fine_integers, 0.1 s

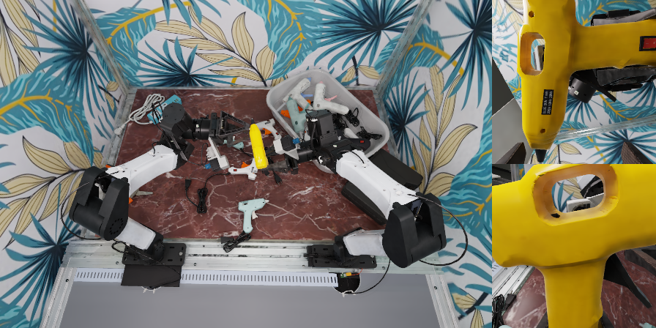R 208 -41 264, -17 97 -19, 96 21 20, 33. L 260 4 339, -11 -99 9, 32 -12 -94, 74. Camera -167 -9 928, 49 2 -87, 2 -100 -2
20848,-4126,26407,-10725,-15847,-11282,3326,26049,437,33933,4495,19617,-21904,7372

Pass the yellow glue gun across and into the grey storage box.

22220,-5907,26376,-11629,-15789,-10848,0,27710,4387,34408,2060,20671,-22711,9240
